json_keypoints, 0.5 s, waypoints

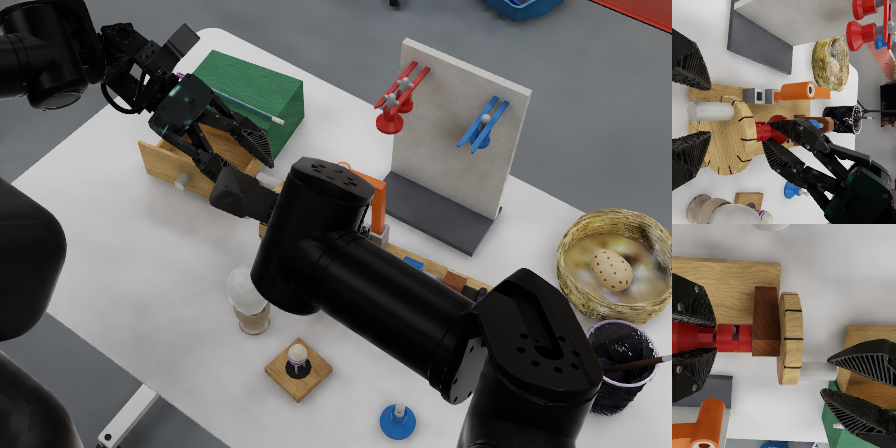R 508 44 100, 47 30 -83, 84 13 53, 19. L 520 170 121, 12 -84 -53, -99 -15 1, 39. Camera 18 -325 967, 47 34 -81, 59 -81 0
{"right": {"points": [451.0, 7.5, 199.0, 491.5, 41.2, 89.4, 524.0, 46.1, 109.7]}, "left": {"points": [505.0, 270.3, 184.3, 490.4, 165.3, 120.7, 549.0, 174.1, 120.3]}}

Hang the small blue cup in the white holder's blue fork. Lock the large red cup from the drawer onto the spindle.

{"right": {"points": [451.0, 7.4, 198.9, 499.4, 42.3, 94.3, 516.2, 44.8, 104.8]}, "left": {"points": [506.0, 260.6, 177.4, 493.5, 156.1, 113.6, 547.7, 164.2, 113.2]}}
